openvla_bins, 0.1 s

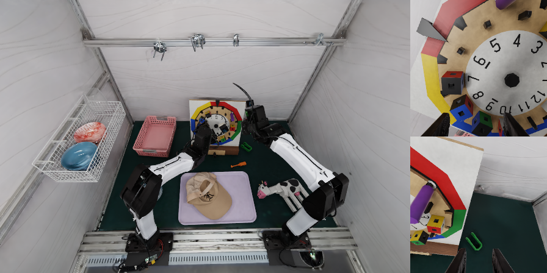R 221 -68 812, 9 -28 95, 97 -19 -15, 30. L 19 -52 857, 18 -62 76, 52 72 46, 53. Camera 881, 0 -64 -77

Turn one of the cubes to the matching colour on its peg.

128 128 128 128 128 128 85 126 121 126 131 128 125 153
